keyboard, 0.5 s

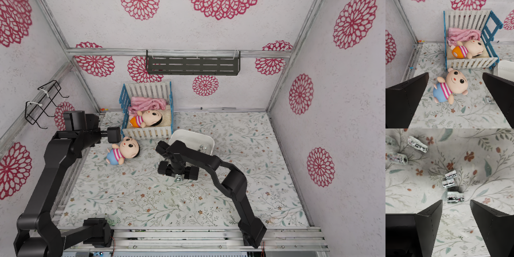R -68 838 378, 0 100 0, 98 0 -18, 44. L -372 594 471, 1 63 77, 100 -1 0, 86. Camera 881, 0 77 63, 100 0 0

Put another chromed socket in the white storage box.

R> f15 w1 x1
